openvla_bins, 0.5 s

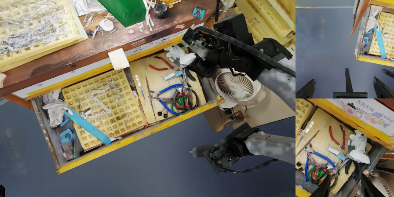R 156 -126 640, -41 -12 90, 58 -80 15, 50. L -360 225 400, -27 -10 96, 83 -53 18, 92. Camera 756, 1 -30 -95

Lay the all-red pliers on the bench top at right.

93 130 170 145 111 91 79 128 128 128 128 128 128 255
